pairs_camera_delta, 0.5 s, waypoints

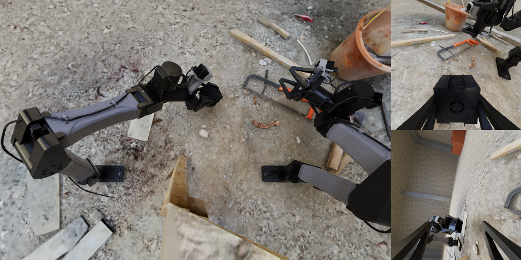R 325 -190 542, -73 -66 19, 18 8 98, 92. L 47 -134 576, 87 -9 49, 32 86 -40, 64. Camera 714, 0 -20 -98

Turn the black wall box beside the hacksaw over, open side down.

R: position x=+137 y=-5 z=+35 rotation rx=+2.5 ry=+28.0 rz=+9.0 grip=+1 | L: position x=-3 y=+13 z=+77 rotation rx=-5.2 ry=-37.9 rz=+5.3 grip=-27
